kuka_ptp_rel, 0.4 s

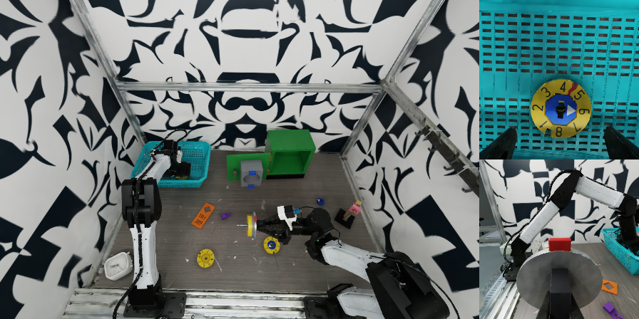R joints 24 80 22 64 -67 8, 203 -42 231, -3 100 3, 100 3 -6, 14. L joints 2 136 114 -46 0 0, 542 334 48, 36 1 -93, 5 -100 0, 86. Camera -60 27 873, 65 0 -76, 2 -100 1

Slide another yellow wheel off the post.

R: PTP_REL {A1 0.15, A2 -0.36, A3 0.03, A4 -0.78, A5 0.27, A6 -0.23}
R: GRIP(0.0)
L: PTP_REL {A1 0.21, A2 -5.95, A3 5.48, A4 -10.54, A5 0.68, A6 0.77}
L: GRIP(85.9)
